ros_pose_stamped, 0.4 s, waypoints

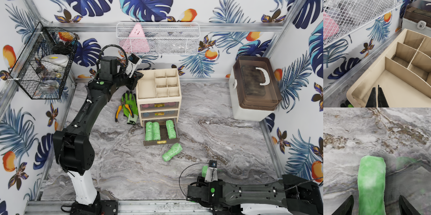R 123 -198 30, 57 -14 -81, -18 -98 4, 63. L 530 113 295, 63 -64 -44, -73 -68 -4, 5. Camera -86 26 944, 56 -1 -83, -1 -100 1
right_pose: {position: {x: 0.1231, y: -0.1981, z: 0.0305}, orientation: {x: 0.948, y: -0.082, z: 0.303, w: 0.046}}
right_gripper: {position: 0.0634}
left_pose: {position: {x: 0.5300, y: 0.1131, z: 0.2951}, orientation: {x: 0.775, y: -0.346, z: 0.492, w: 0.194}}
left_gripper: {position: 0.0050}

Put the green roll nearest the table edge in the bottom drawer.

right_pose: {position: {x: 0.1260, y: -0.1932, z: 0.0206}, orientation: {x: 0.948, y: -0.081, z: 0.306, w: 0.037}}
right_gripper: {position: 0.0635}
left_pose: {position: {x: 0.5256, y: 0.1159, z: 0.2699}, orientation: {x: 0.799, y: -0.338, z: 0.456, w: 0.200}}
left_gripper: {position: 0.0054}
